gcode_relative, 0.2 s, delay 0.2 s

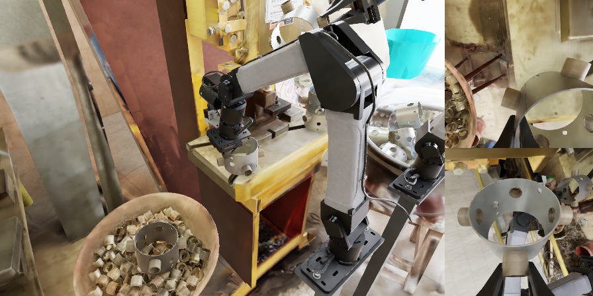R 249 6 423, 48 74 -46, -33 -34 -88, 25. L 374 212 84, 27 -2 -96, -10 -100 -1, 6. Camera -134 585 568, 66 -47 -59, -61 -79 -5

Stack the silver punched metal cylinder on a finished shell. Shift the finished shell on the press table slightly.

T1 G91 G1 X0.0 Y0.0 Z0.0 A0.0 B0.0 C0.0 S0.0
T2 G91 G1 X-2.3 Y1.2 Z-6.0 A0.8 B0.4 C0.8 S0.0
